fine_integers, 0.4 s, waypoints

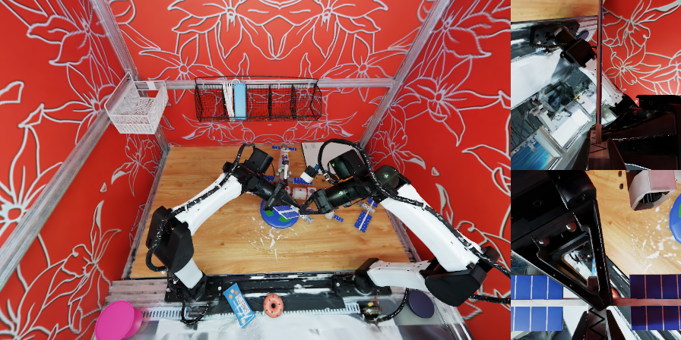R 157 -67 296, -7 77 -64, 44 -55 -71, 16. L 172 -43 286, -44 -84 -32, 49 -52 70, 16. Camera -148 96 863, 64 -2 -77, -3 -100 1
15675,-6684,29569,-21993,-5440,-1631,1569,17212,-4267,28565,19641,2619,-8186,1558

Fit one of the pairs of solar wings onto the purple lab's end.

15595,-6618,29652,-21913,-5425,-1621,2838,17249,-4284,28473,19586,2732,-8244,0
